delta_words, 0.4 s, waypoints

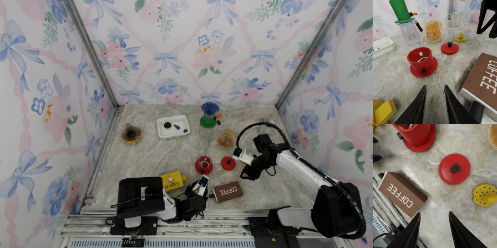R 292 796 336, -34 94 3, 58 18 79, 53. L 86 829 294, 46 36 81, 84 10 -53, 33. Camera 879, 1 78 63, 100 -1 0

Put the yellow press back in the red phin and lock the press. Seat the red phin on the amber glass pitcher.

R right 19 up 4 away 35 tipnear 3 cw 23 tipright 5 close 13 L left 13 down 9 away 16 tipaway 4 ccw 12 tipright 8 open 1
